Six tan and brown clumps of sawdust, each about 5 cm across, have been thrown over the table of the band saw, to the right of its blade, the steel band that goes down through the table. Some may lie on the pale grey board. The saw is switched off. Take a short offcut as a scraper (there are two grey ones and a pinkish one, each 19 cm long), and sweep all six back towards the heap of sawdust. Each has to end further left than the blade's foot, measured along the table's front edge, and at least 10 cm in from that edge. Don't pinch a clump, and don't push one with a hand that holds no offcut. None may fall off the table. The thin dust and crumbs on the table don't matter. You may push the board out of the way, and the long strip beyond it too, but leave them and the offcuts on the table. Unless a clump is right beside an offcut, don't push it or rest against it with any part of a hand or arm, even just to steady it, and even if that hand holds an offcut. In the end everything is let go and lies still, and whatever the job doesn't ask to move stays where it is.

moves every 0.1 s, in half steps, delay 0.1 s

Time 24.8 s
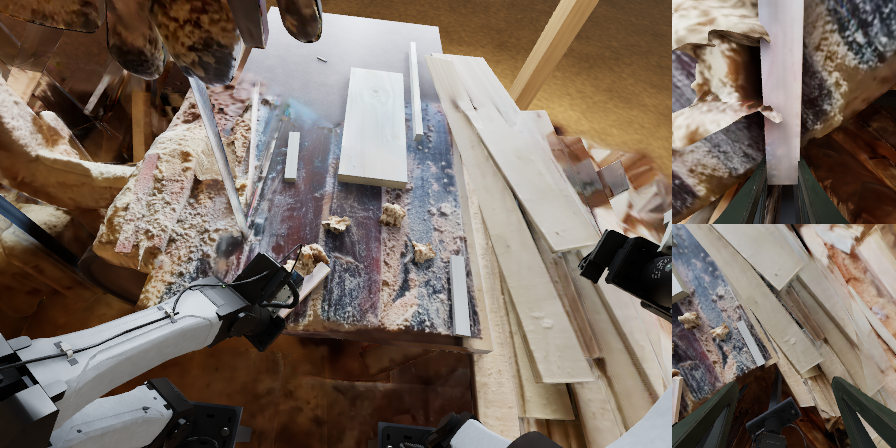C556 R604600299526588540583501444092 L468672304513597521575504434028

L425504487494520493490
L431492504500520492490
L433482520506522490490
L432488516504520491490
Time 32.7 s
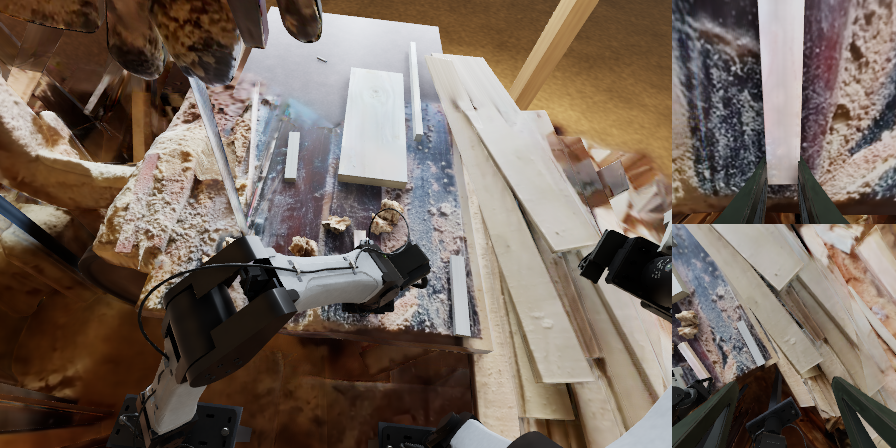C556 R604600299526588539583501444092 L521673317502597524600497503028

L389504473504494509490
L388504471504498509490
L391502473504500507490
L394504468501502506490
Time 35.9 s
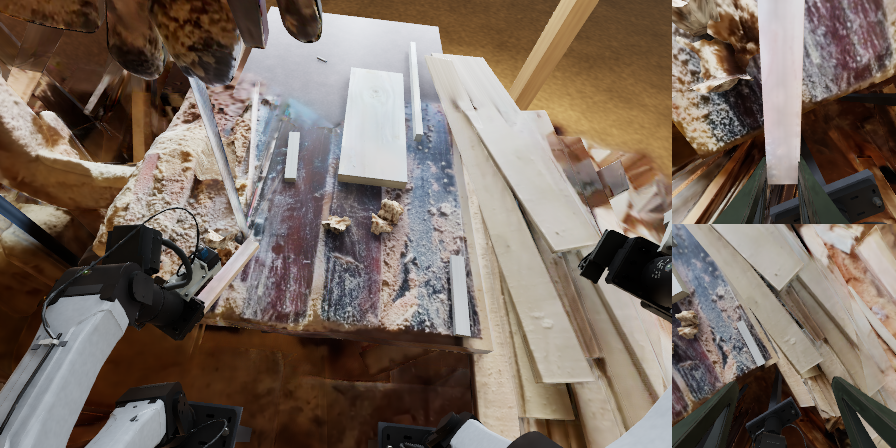C556 R604600299526588539583501444092 L437656303517597520580499439029

L436492509515590503490
L434496499510586506490
L431500488504580507490
L446502482501564506490
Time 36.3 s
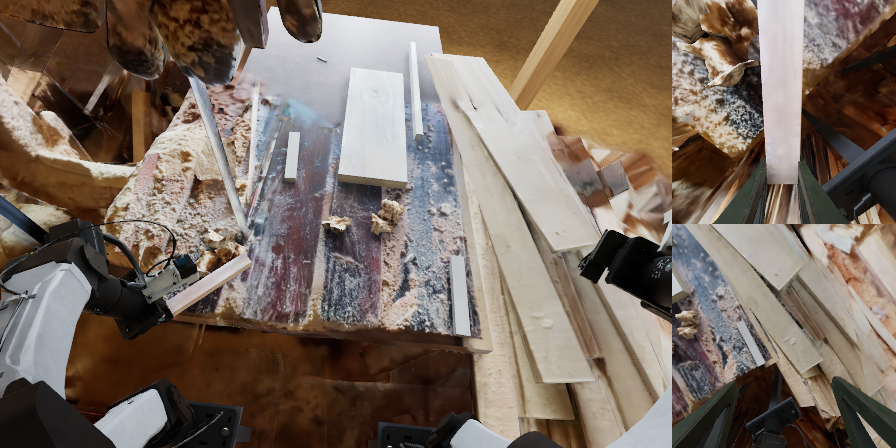C556 R604600299526588539583501444092 L425656302522597513555499417029

L459502483501550504490
L485500497504530501490
L501496514508514498490
L502494518506502499490
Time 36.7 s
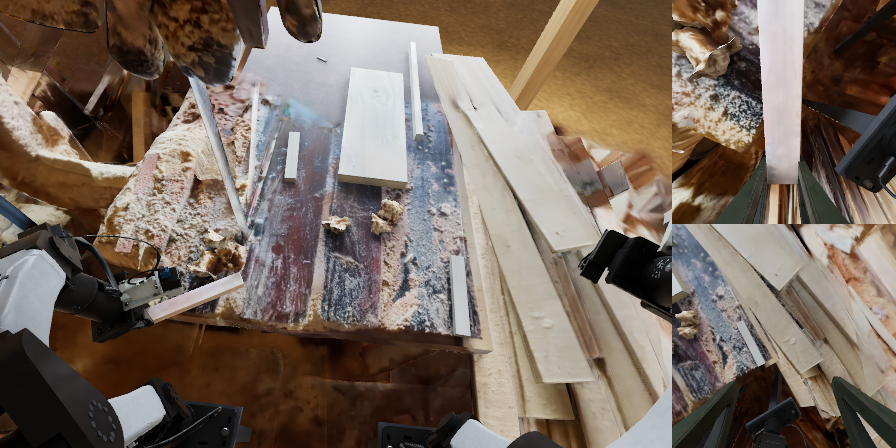C556 R604600299526588539583501444092 L421656301523597510544499410029

L494492518504496501490
L497494515
L500496510
L504498507
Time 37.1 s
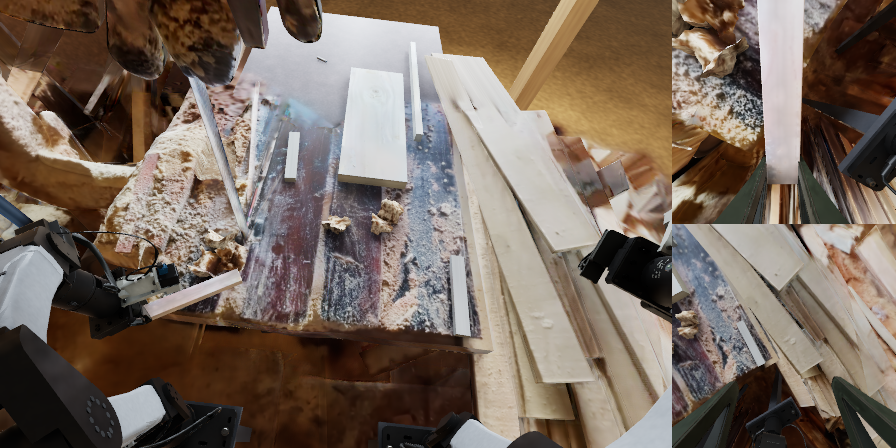C556 R604600299526588539583501444092 L420656302522597511546499411029

L504498507
L503498505
L503498505
L503498505
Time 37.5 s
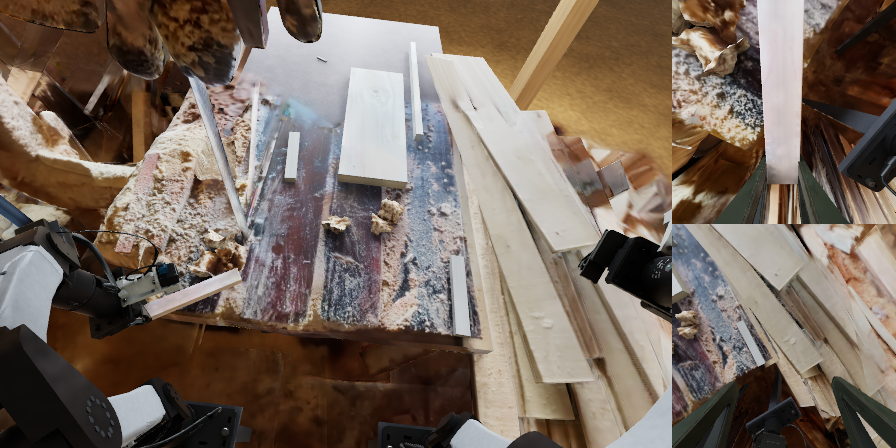C556 R604600299526588539583501444092 L420656303522597511546499411029

L503498505
L503498505
L503498503
hold
hold
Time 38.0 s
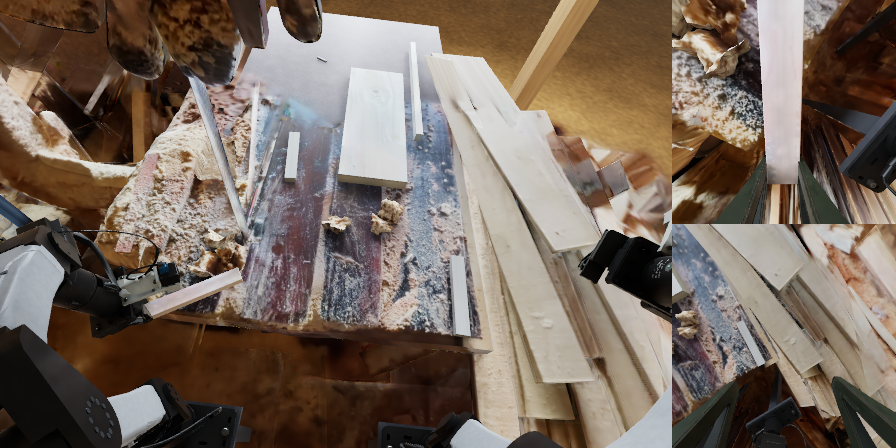C556 R604600299526588539583501444092 L421656303523597511546500411029

hold
L517538494497498495490
L536576487494496491490
L541598474487496489490
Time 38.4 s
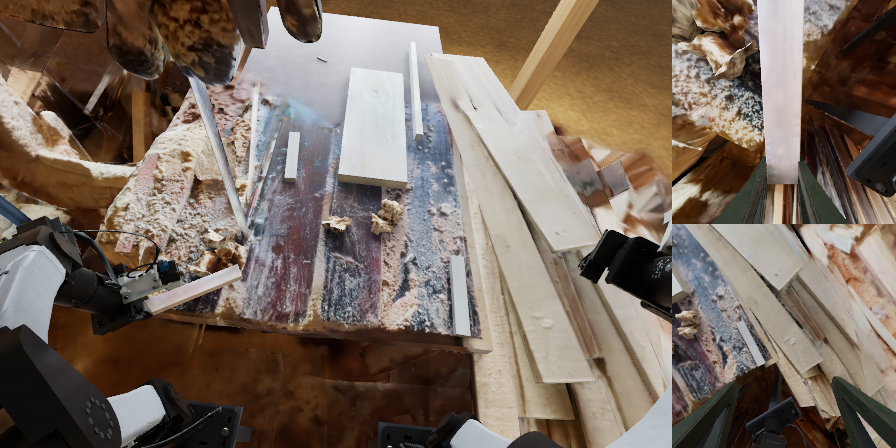C556 R604600299526588539583501444092 L421659306521597516546505411028

L536598463483498488490
L522574470488498493490
L520558471490500494490
L509530486493498496490
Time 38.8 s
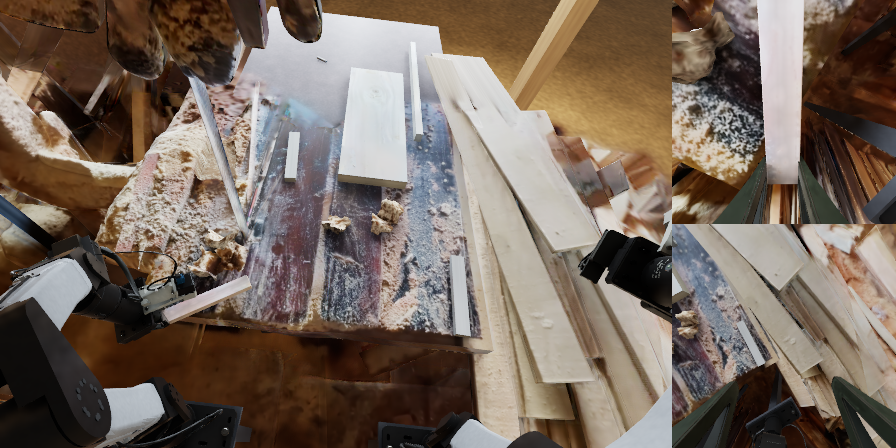C556 R604600299526588539583501444092 L423671305523596513546501411029

L500508500498496499490
L486502528498488499490
L471500558498482499490
L461502577498474499490
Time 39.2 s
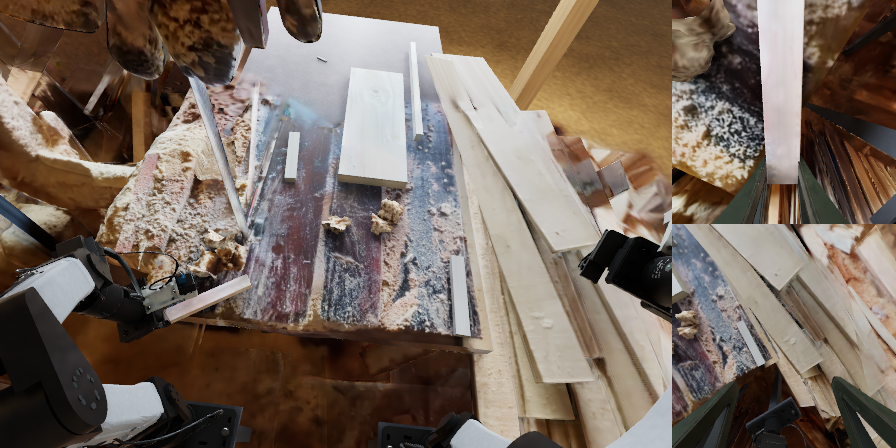C556 R604600299526588539583501444092 L421671309522596514550501413029

L461504577495468497490
L464508574494458499490
L464510572490450502490
L477510567491452504490
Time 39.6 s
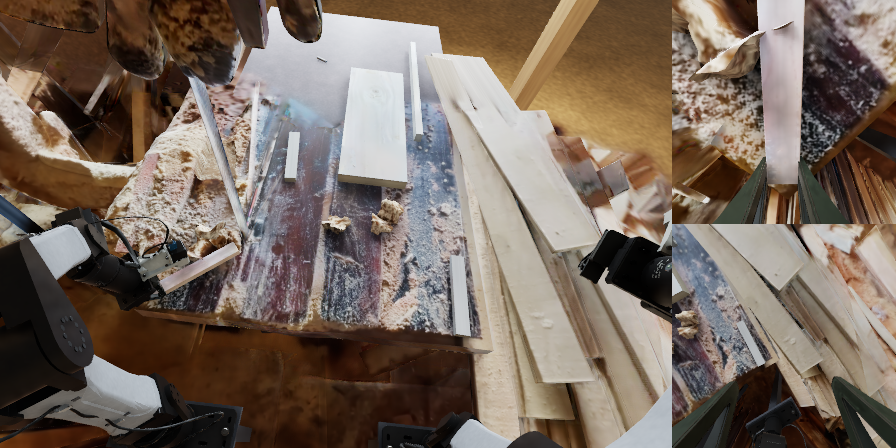C556 R604600299526588539583501444092 L415671324521596519563502422029

L484512561491458504490
L489512531491472504490
L489514507493486504490
L484508485493494506490
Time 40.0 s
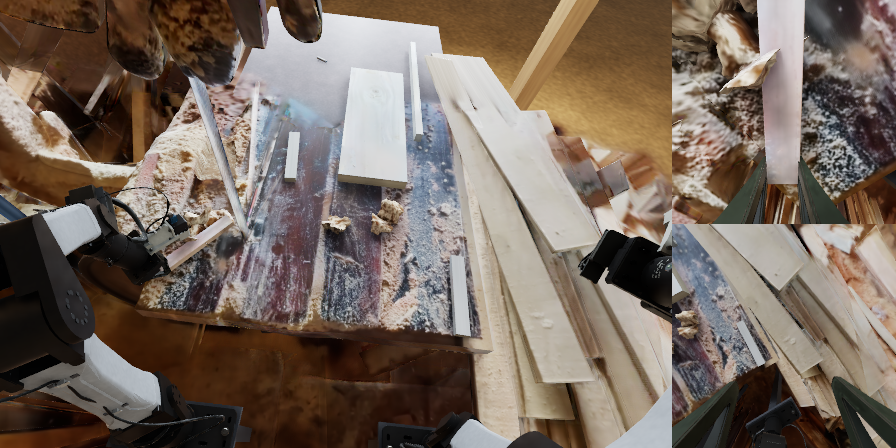C556 R604600299526588539583501444092 L414671333518596521573501432029

L480502478493498506490
L482470469493500506490
L487436464494500508490
L499418436497500505490
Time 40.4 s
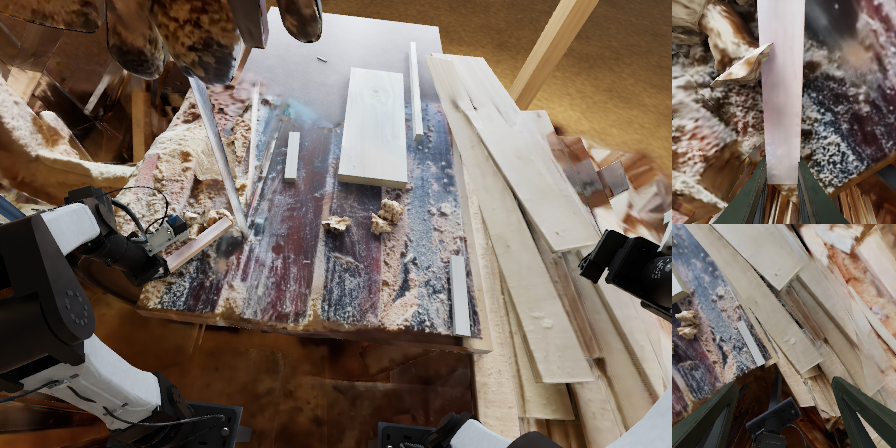C556 R604600299526588539583501444092 L415668329520597516573496432029

L509414416500498502490
L538450390497492503490
L569490375491486504490
L605514405488482503490
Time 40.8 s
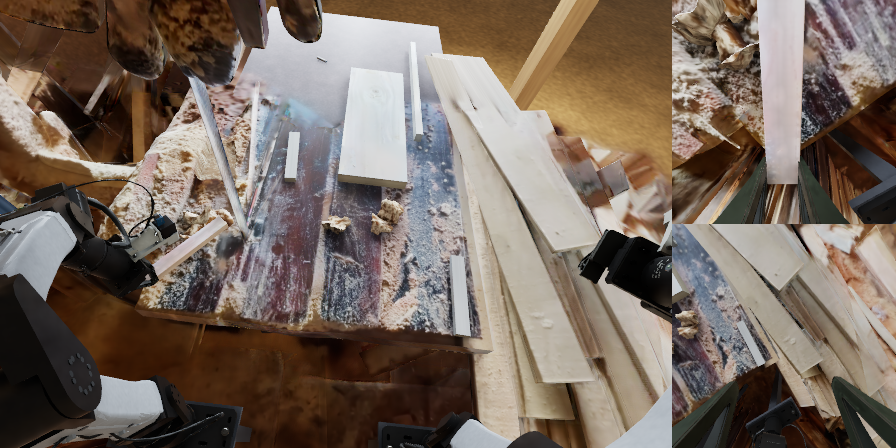C556 R604600299526588539583501444092 L423655314517597520575500434029

L621518448491476506490
L629510496495476505490
L626504521497470505490
L627506532497470503490
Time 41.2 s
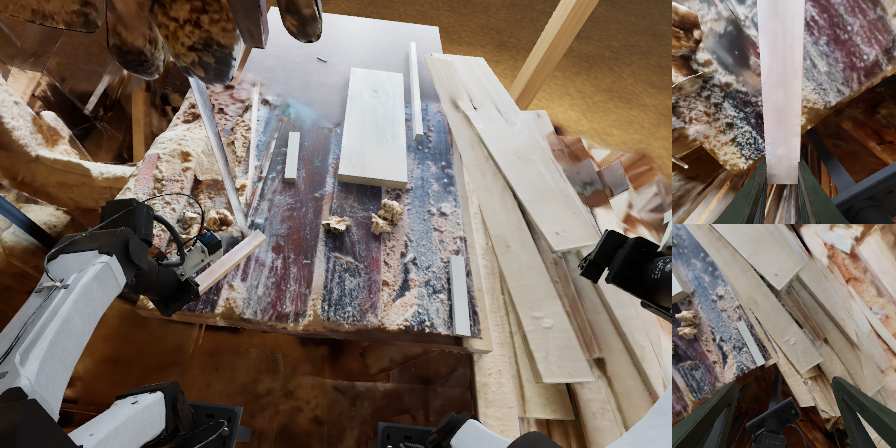C556 R604600299526588539583501444092 L445654315517596521574502433029

L627508533497470505490
L626506544497472507490
L626502552499474506490
L625502557501474506490
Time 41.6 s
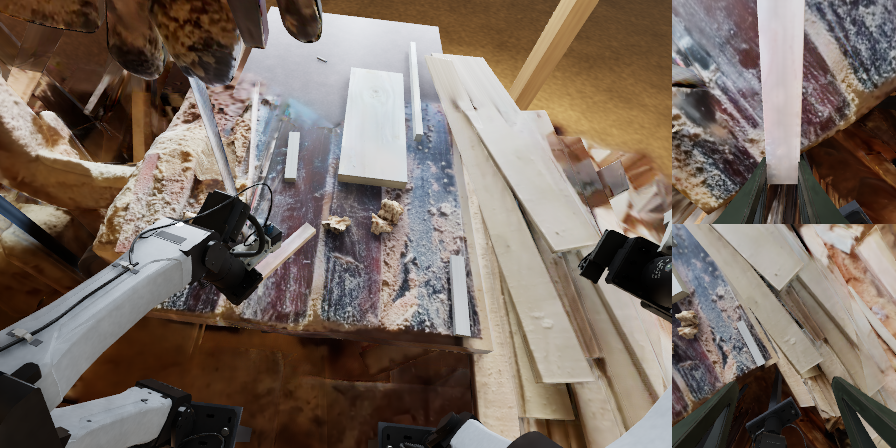C556 R604600299526588539583501444092 L475655322518596520576499435029

L625504559504476507490
L623506557502478510490
L618506556501478512490
L617506559502478510490
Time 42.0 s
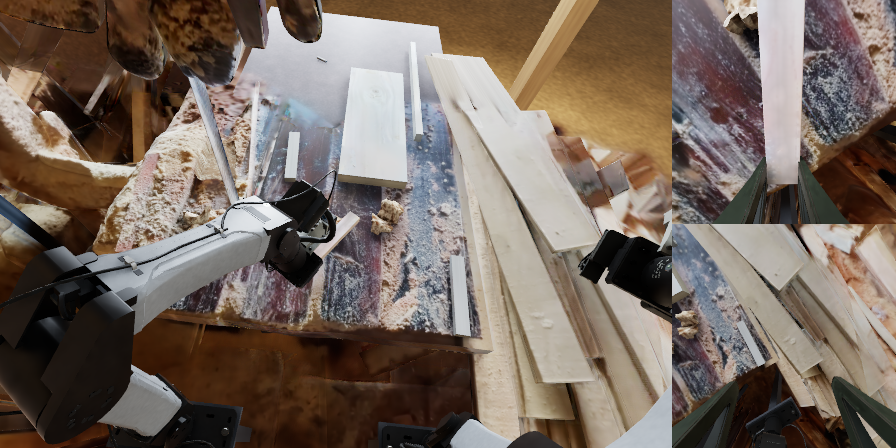C556 R604600299526588539583501444092 L500655330517597519578499438029

L619506560504480509490
L623506561506480509490
L626508563506480509490
L626510554504484509490
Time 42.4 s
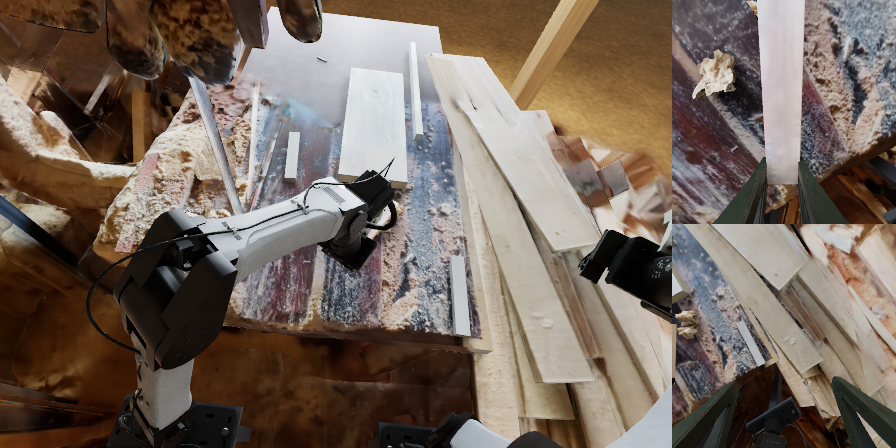C556 R604600299526588539583501444092 L525655338515597519581499442029

L627514548504488509490
L608516530501492506490
L588520516499496504490
L530516524504494507490
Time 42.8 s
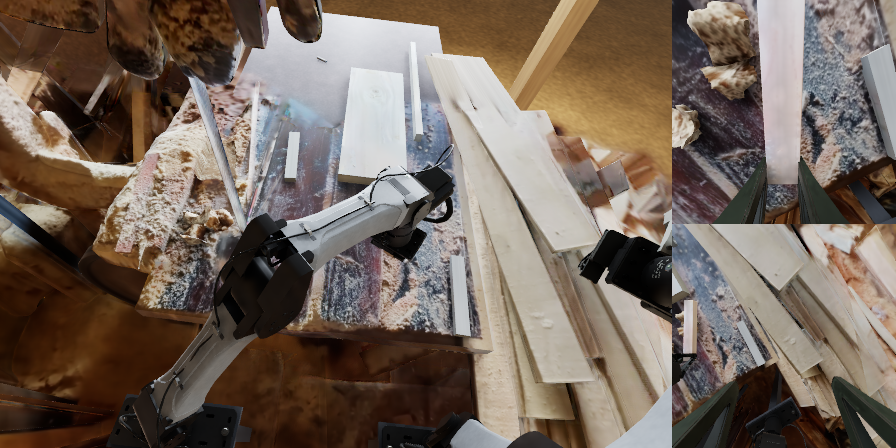C556 R604600299526588539583501444092 L544655341514598516582498443029

L489514540508490508490
L482506535510488506490
L490500537513486501490
L489504533511488502490
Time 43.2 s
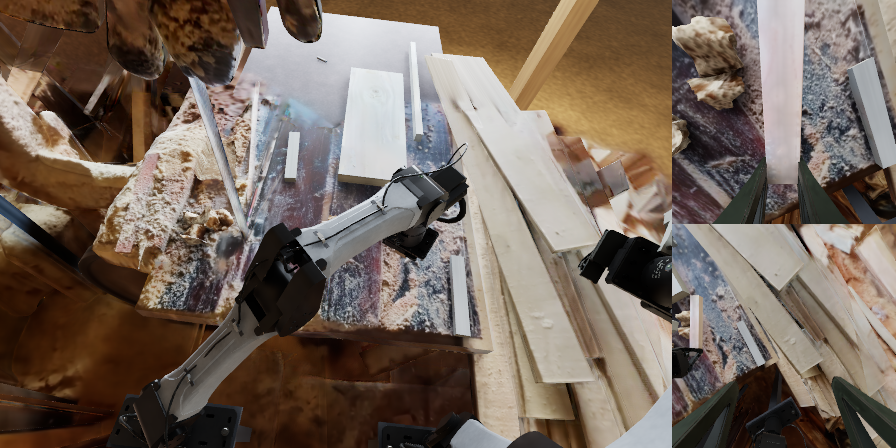C556 R604600299526588539583501444092 L548655342517597519583496445029

L484508526508490506490
L478510522506492509490
L479510524506494509490
L476512522506494509490
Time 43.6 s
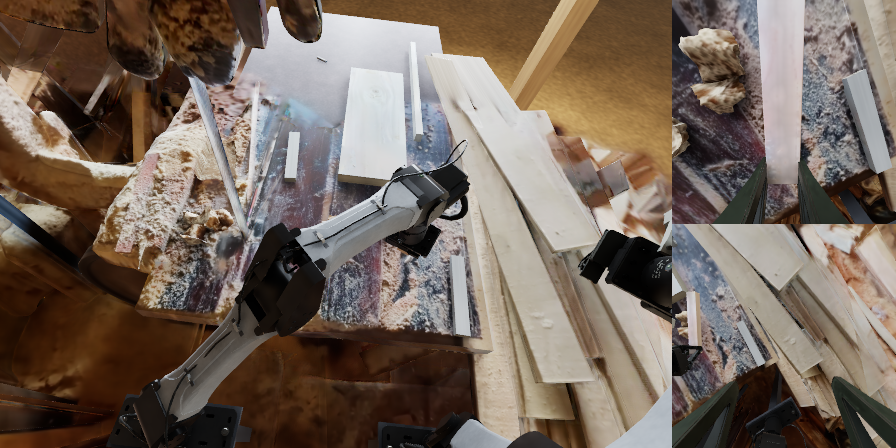C556 R604600299526588539583501444092 L548654343517596520584496446029

L476512522506494509490
L478512520506494509490
L483512514504496507490
L489512507501498506490
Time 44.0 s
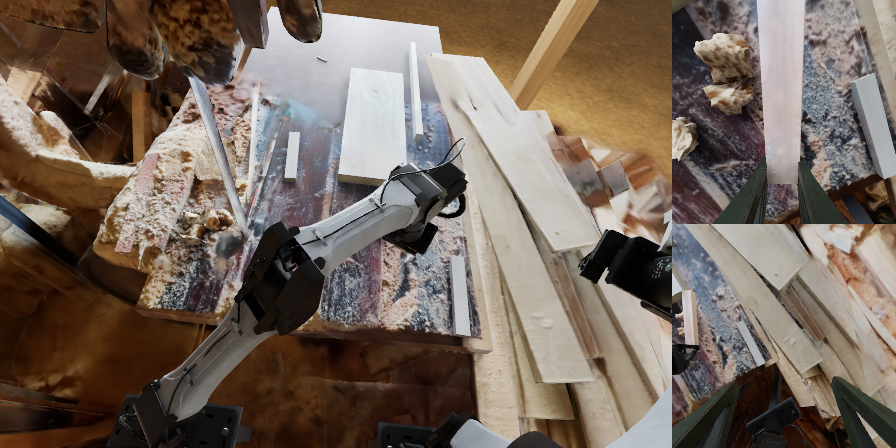C556 R604600299526588539583501444092 L546654346515596523585500448029

L496512499
L497514497
L499512496
L499510496
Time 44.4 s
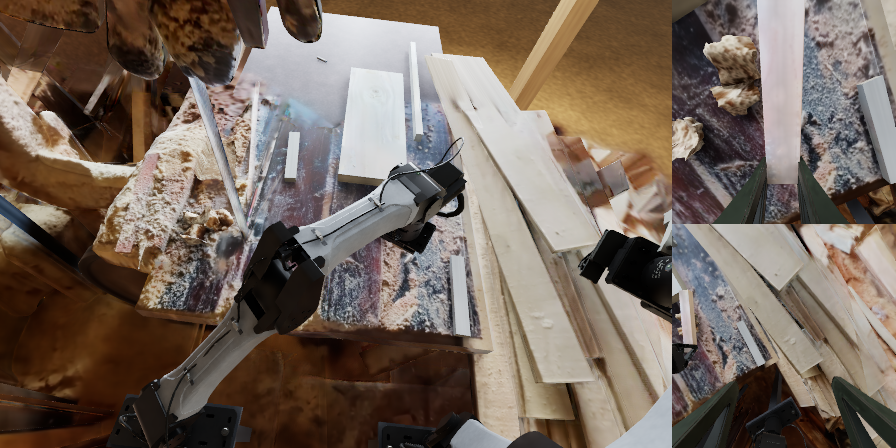C556 R604600299526588539583501444092 L545655346513596523585501448029

L500506498
hold
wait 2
L511530479496496501490
L520560462494490501490
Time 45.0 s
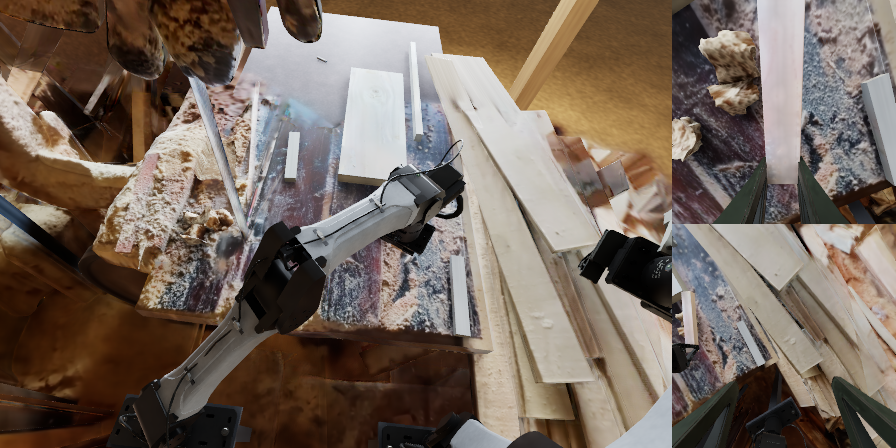C556 R604600299526588539583501444092 L545657346513596523586501448029

L516576465494492501490
L516572472
L508564482499500502490
L501560487497500505490
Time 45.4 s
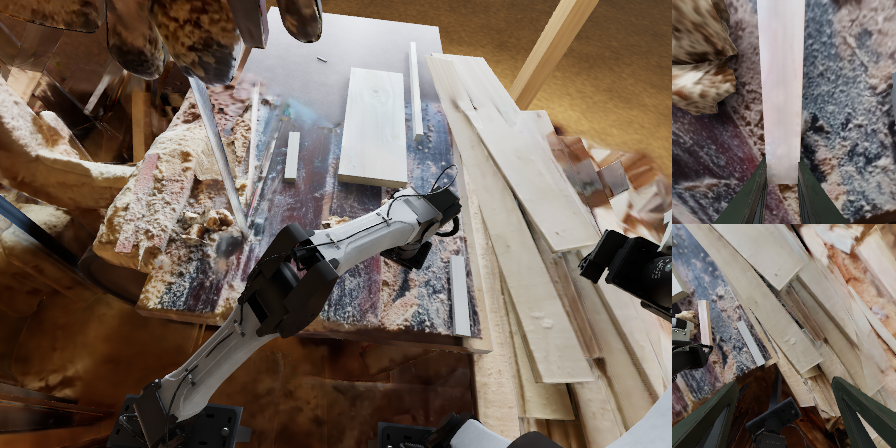C556 R604600299526588539583501444092 L547671342511597521587501451029

L494530501499496502490
L491500514501492498490
L466498529501478498490
L440498541502464500490
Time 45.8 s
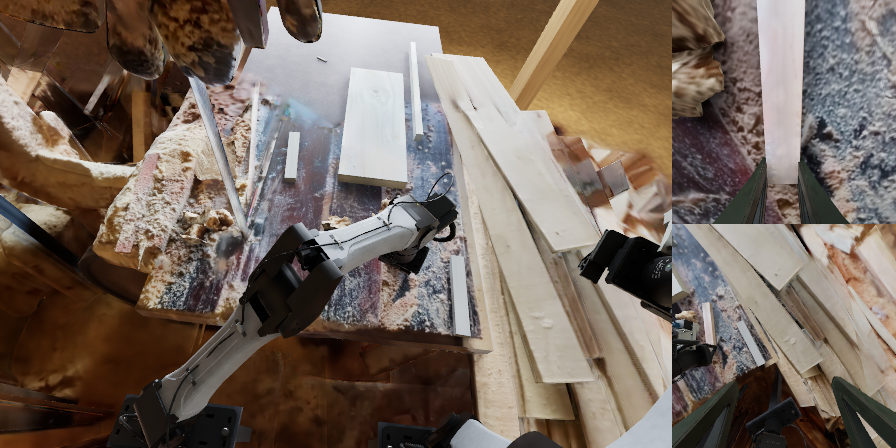C556 R604600299526588539583501444092 L547673343511597521588500453029

L413498549500456500490
L399498553500450502490
L398498545500444502490
L405498535500440502490
